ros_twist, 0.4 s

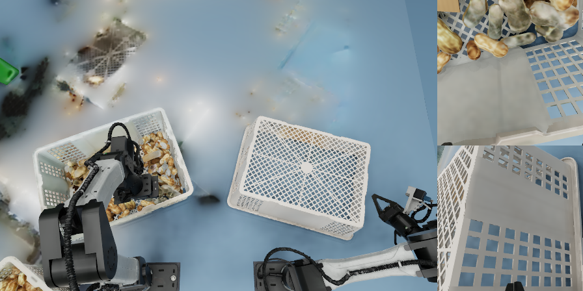R 232 -537 134, 83 36 -43, -8 -68 -73, 0. L 233 230 194, -12 -8 -99, 15 -99 7, 84. Camera 67 4 1059, 36 -1 -93, -1 -100 1

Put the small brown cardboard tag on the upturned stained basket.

right_twist: {linear: {x: 0.000, y: 0.000, z: 0.000}, angular: {x: 0.00, y: 0.00, z: 0.00}}
right_gripper: {position: 0.000}
left_twist: {linear: {x: 0.024, y: 0.041, z: -0.011}, angular: {x: 0.01, y: 0.03, z: 0.70}}
left_gripper: {position: 0.092}
